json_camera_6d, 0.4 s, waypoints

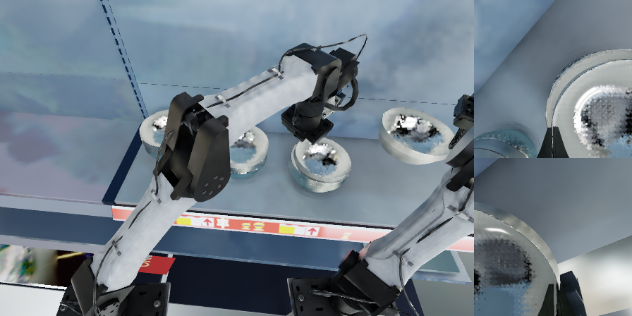R 456 -28 500, -3 57 82, 84 46 -29, 4. L 169 -51 616, 16 39 91, 64 66 -39, 2. Camera 575, 2 -63 -78
{"right": {"position": [0.456, -0.028, 0.500], "rotation": [0.539, -0.684, 0.492, 0.842, 0.457, -0.288], "gripper": 0.004}, "left": {"position": [0.169, -0.051, 0.616], "rotation": [0.754, -0.641, 0.146, 0.639, 0.662, -0.393], "gripper": 0.002}}

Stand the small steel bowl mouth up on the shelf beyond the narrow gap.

{"right": {"position": [0.456, -0.028, 0.500], "rotation": [0.539, -0.684, 0.492, 0.842, 0.457, -0.287], "gripper": 0.000}, "left": {"position": [0.175, -0.081, 0.593], "rotation": [0.733, -0.678, 0.053, 0.643, 0.666, -0.377], "gripper": 0.000}}
